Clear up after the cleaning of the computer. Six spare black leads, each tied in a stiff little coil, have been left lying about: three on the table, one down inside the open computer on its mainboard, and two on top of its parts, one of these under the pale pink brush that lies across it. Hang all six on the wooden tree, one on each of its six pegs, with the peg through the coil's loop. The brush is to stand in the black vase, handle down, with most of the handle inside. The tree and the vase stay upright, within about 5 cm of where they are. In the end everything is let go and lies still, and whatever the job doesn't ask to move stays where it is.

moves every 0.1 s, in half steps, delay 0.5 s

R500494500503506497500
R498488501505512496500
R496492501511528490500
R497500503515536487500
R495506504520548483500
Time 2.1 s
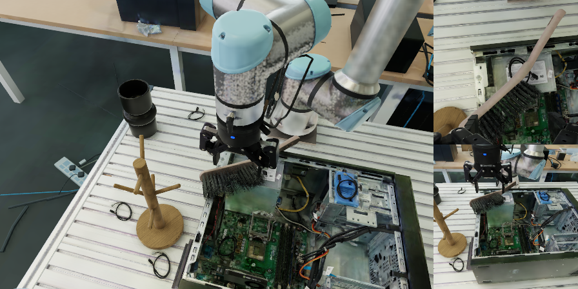C550 R508628340504600506594498467087

R497504503521550482500
R494504502521552480500
R494504502521552480500
R494504502521552480500
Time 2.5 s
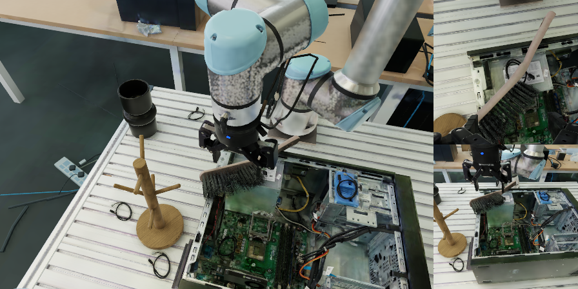C550 R508627340509599510590496457087

R494502502523552482500
R496502501520546483500
R496502501516540486500
R499508503511528490500
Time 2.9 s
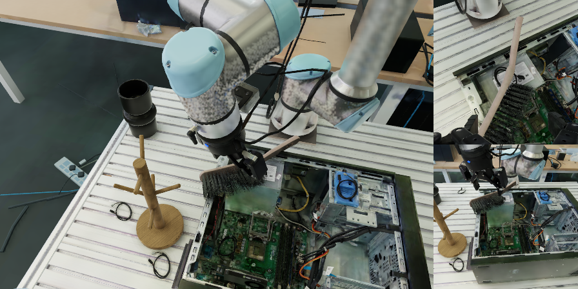C550 R507628341525595517572494431087

R501512502508518493500
R501510502503508497500
R500504500
hold
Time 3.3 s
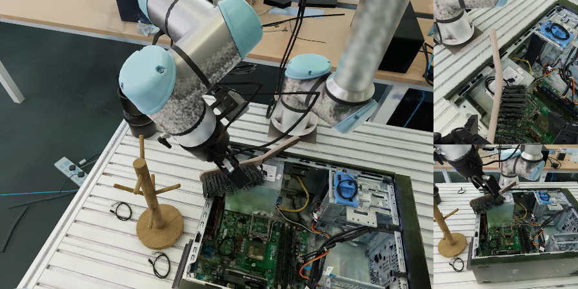C550 R506628341541589520547498412087

hold
hold
R501518497
R503536497500504500500
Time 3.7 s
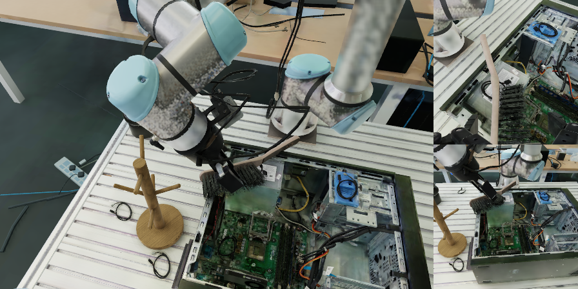C550 R506630342546587519537500407087

R508552497
R510550499
R509536501
R507524502
R503510501
R502506499
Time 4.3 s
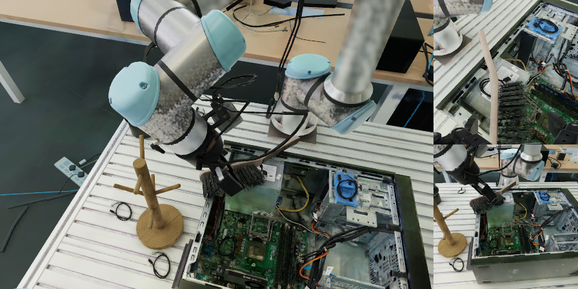C550 R507634341547587518536500407087

hold
hold
R500500500500500500460
R500500500500500500460
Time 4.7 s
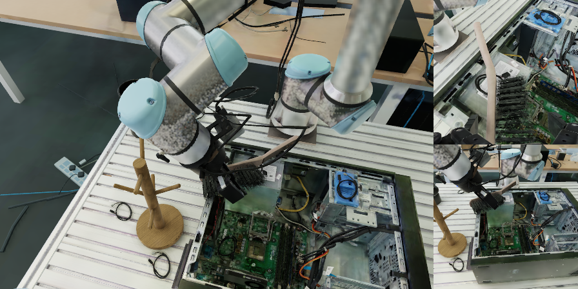C550 R508639341547587518535500406087

R500500500500500500460
R500500500500500500460
R501500502500500500460
R501500502500500500460
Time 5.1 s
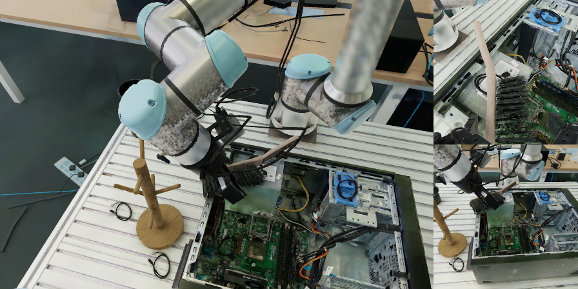C550 R508640341547587518535500406087

R497482505500500500460
R496464506
R483440518493498504490
R472432529486496509490
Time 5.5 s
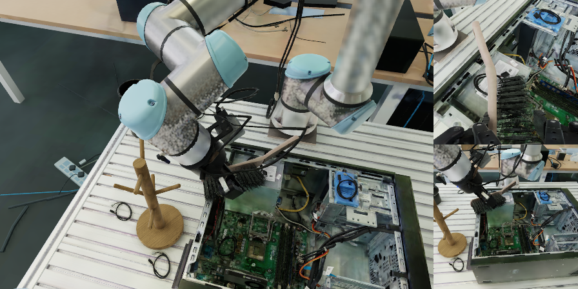C550 R508640341547587518535500406057

R447430556476494517490
R431436572470492523490
R418444589465492527490
R418448589462492525490
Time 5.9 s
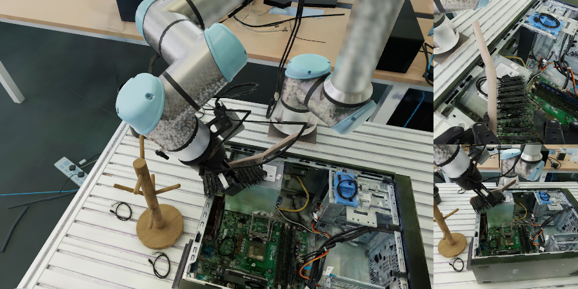C550 R507636342547587517535500406057

R417446587462492525490
R417444587462490525490
R417440587463490527490
R417440587462490525490
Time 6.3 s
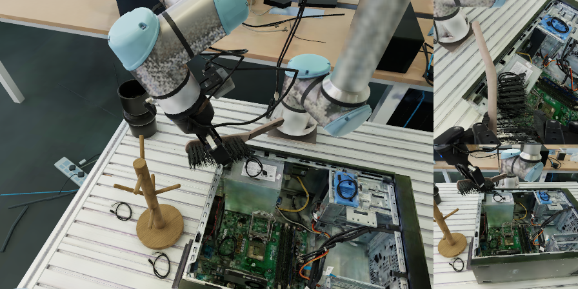C550 R498624351537593505540489409057

R419438586462492525490
R419438586464490525490
R419436586465492527490
R417436587465490527490
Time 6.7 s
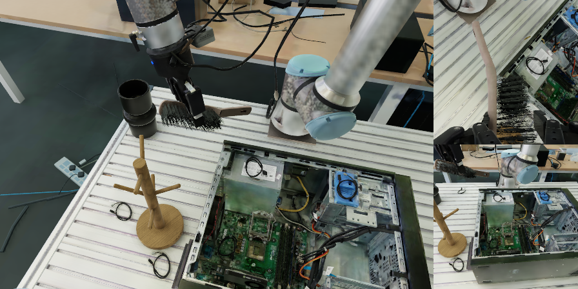C550 R483615367522596484547475415057

R417438587462492525490
R417440587462490525490
R417446587463490527490
R417450587463490527490
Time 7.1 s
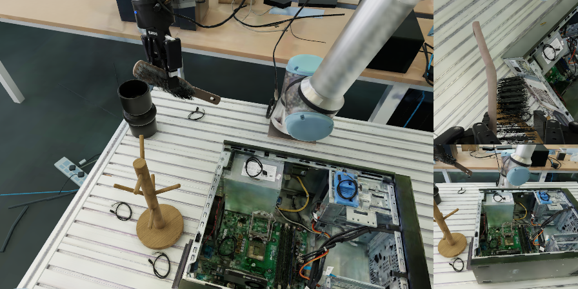C550 R468604383509592463557465426057

R417458587462490530490
R417462587462490530490
R425476578465490529490
R433486569468492525490
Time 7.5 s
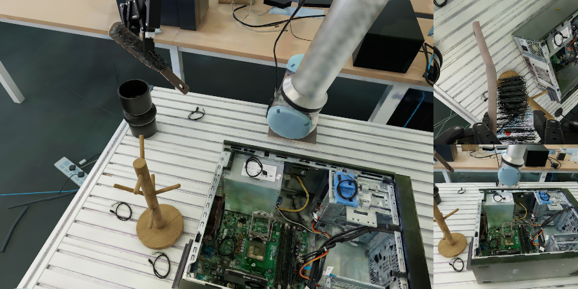C550 R453593398497582442567459438057

R455502547477494518490
R468510532485496513490
R487510513494498506490
R494504506
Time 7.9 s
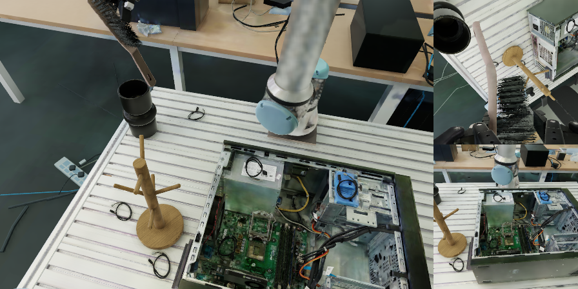C550 R438585413488564424578459453057

hold
hold
hold
R499520503
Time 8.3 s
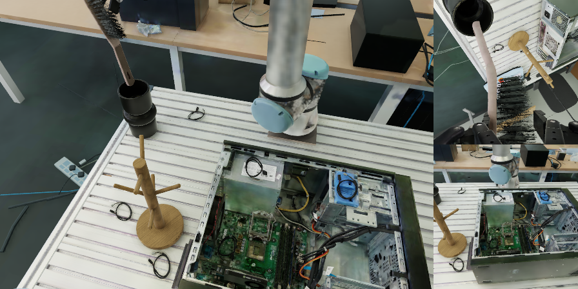C550 R430586421485552416584462462057

R497540503
R499576503
R498594501501500502490
R500608500
R500606500
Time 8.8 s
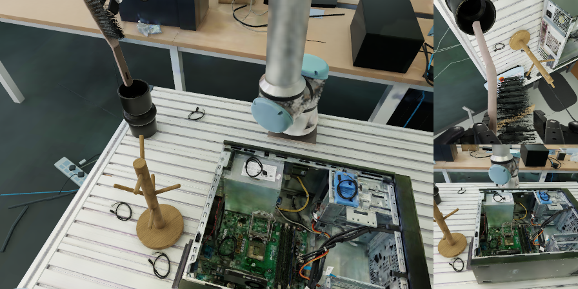C550 R430586422484551415584463462057

R499594498
R499584498
R499566498
R502558499
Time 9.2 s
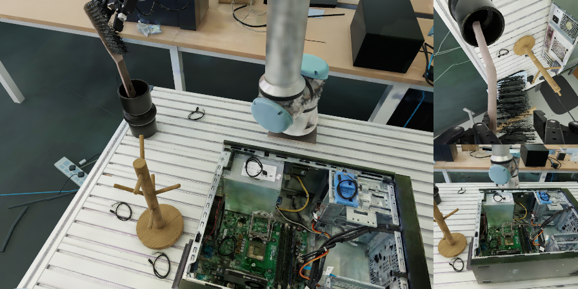C550 R430599422484551416585463462057

R500544500
R500538500
R502532499
R504530499501500502490
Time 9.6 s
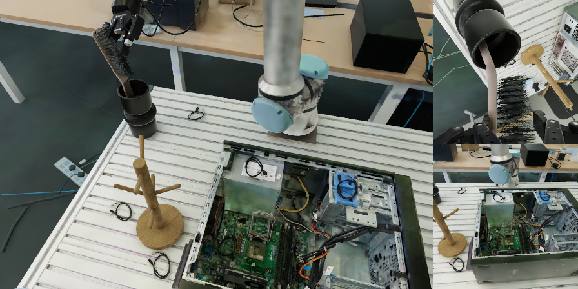C550 R429616422484551416585463462057

R504530499
R504528501503500503490
R502518499
R502508499
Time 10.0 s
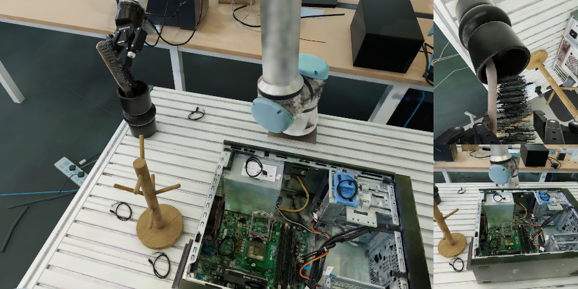C550 R430624422484551416585463462057

hold
hold
R500498500500500500532
R500498500500500500532
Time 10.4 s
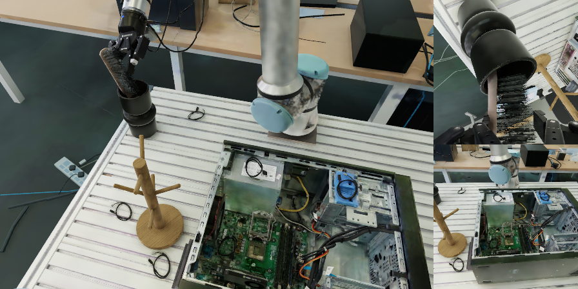C550 R430629422483552416585465461056

R506490517500500500532
R512482536502500499522
R530494547513504496509
R546512542522508490500
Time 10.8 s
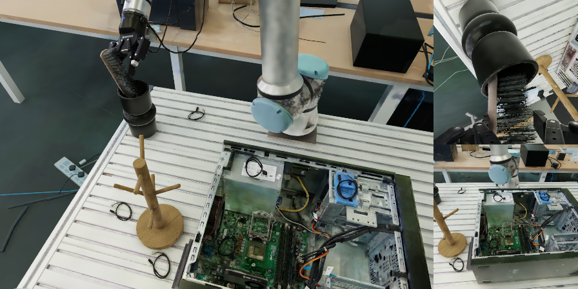C550 R430630422483552416585465461056

R567544524535514486500
R578564514540516482500
R589578506548518480500
R590578510548516480500
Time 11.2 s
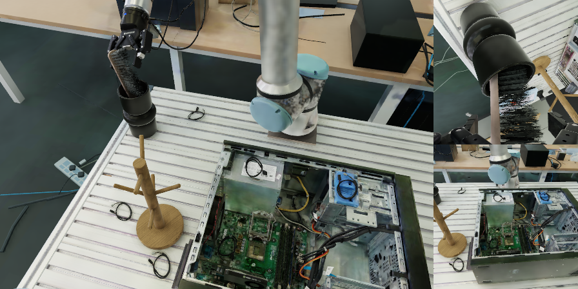C550 R432628426483553417585465461088

R590578510549516482460
R590578510549516482460
R590578510548518480460
R590578510548518480460
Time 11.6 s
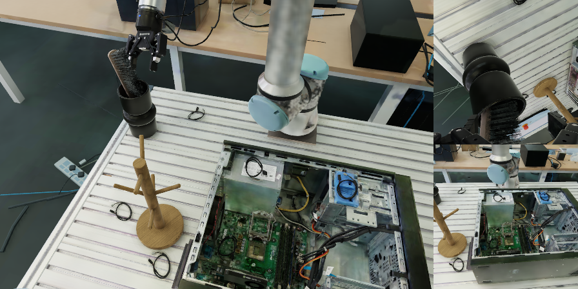C550 R444636430483571432578468447088

R590578510548518480469
R589576508549518482476
R576578506541514484492
R561582505533512487500
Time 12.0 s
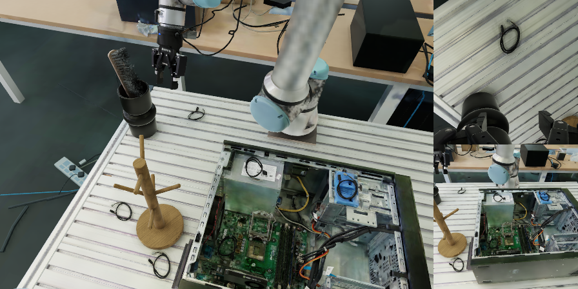C550 R460650432487590458568478430061

R532570502518506492500
R517556501507504496500
R504528499
R504514499
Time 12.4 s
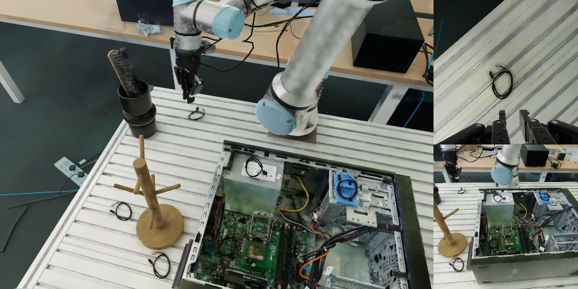C550 R476664434495599488558493419021

hold
hold
R501514502
R501530504500498500500
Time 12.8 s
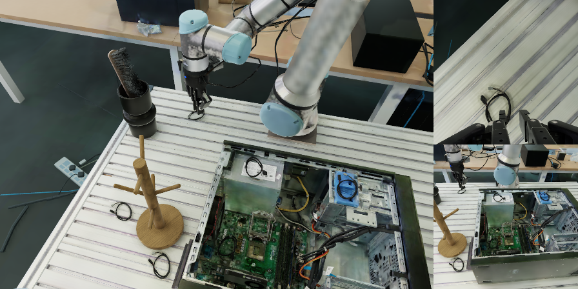C550 R482676434500600500554500416021

R502540506
R501540504
R501528504
R503520501
R500508500
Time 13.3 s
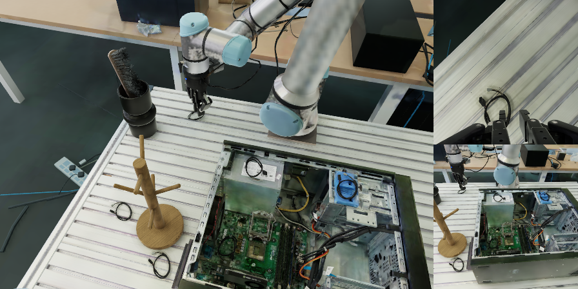C550 R482678434500600500554500416021

R502504499
hold
hold
hold
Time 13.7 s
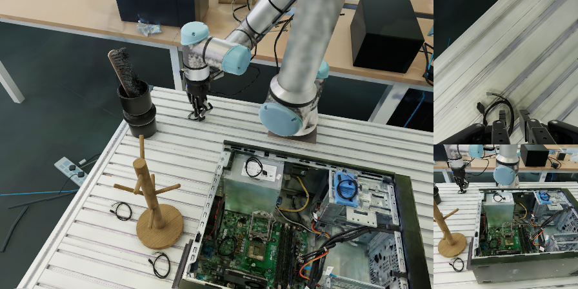C550 R482684435500600500555500417021

hold
R500502500500500500479
R500500500500500500479
R499482498500498500481
R498464494
R490442472495492504500
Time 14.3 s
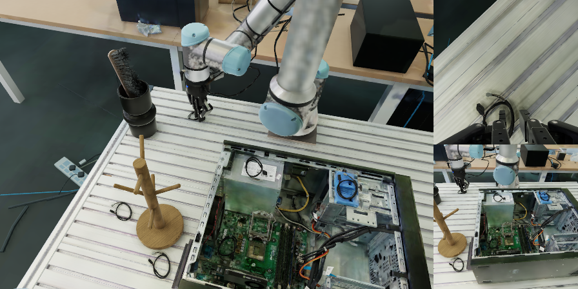C550 R482684435500600500555500417021

R485434448487486506500
R475440413481476513500
R469452396475472515498
R469460382473468515498
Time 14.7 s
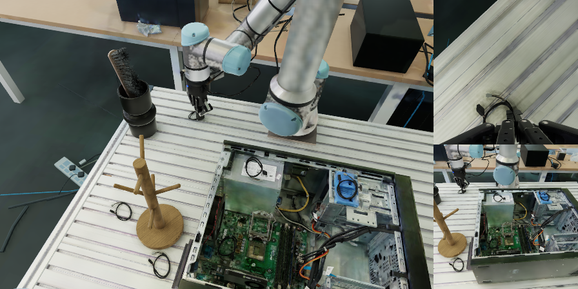C550 R483683435500600500555500417003

R467454382473470515498
R469450382473470515498
R469448384473470515498
R470448386473468515498
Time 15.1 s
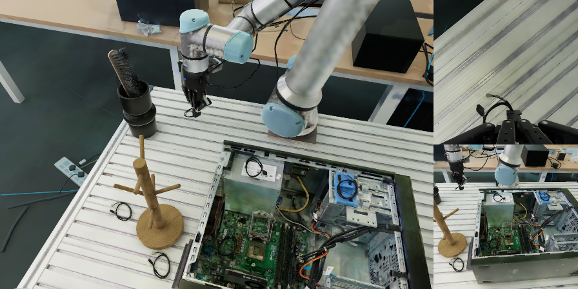C550 R480672424496600491563496423003

R470448386474468517498
R469448384473470515498
R471448383473470515498
R470446386473470515498
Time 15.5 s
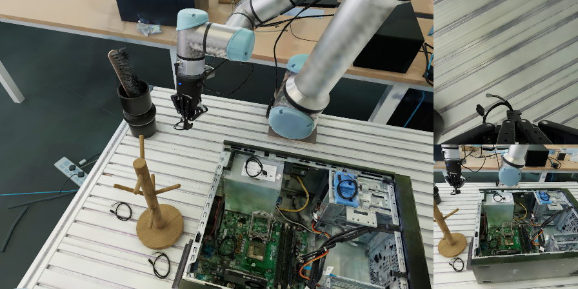C550 R474664403490596473577490437003

R471444389472468516498
R473456400477474512498
R479472406480478511498
R487494430489488506498
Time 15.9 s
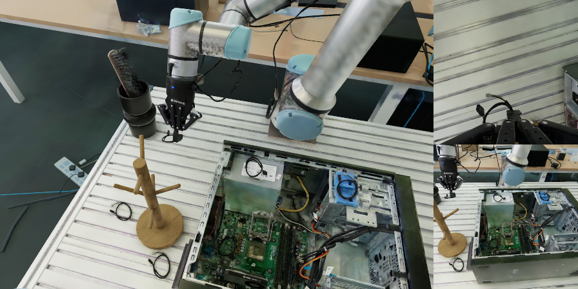C550 R469655382488589455589490455003

R494506449493492504498
R499510477
R499506490
hold
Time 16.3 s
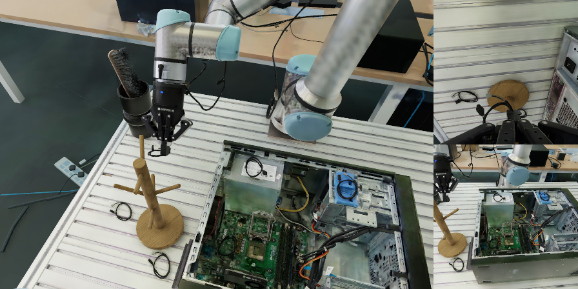C550 R464646363490579440596492474002

hold
hold
hold
R502506487
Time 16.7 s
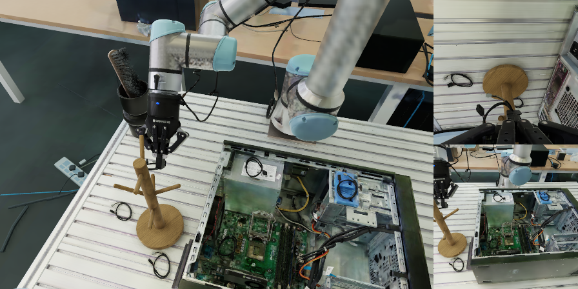C550 R463647355491577436597494478002

R504514475
R508522461
R507524460
R506522462
R506520468
R504512482
R501506491
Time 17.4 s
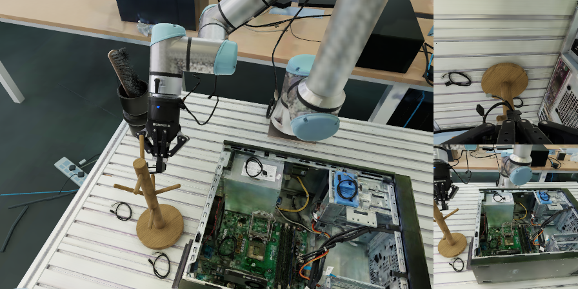C550 R463648352491576436597494478002

hold
hold
hold
hold
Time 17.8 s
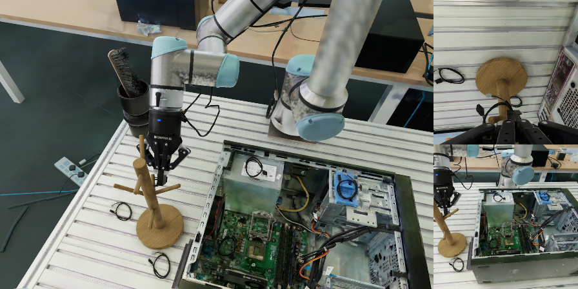C550 R464652346491576436597494478002

R500500500500500500514
R500500500500500500508
R506486511502502499507
R509470520502502499495
R529442522506512498500
R546428516508520497500
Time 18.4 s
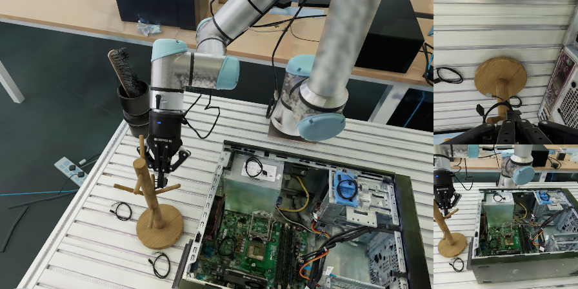C550 R464652345491576436597494478002

R571424493513536496500
R582434474515542495500
R593446456517546494500
R592452454517546494500
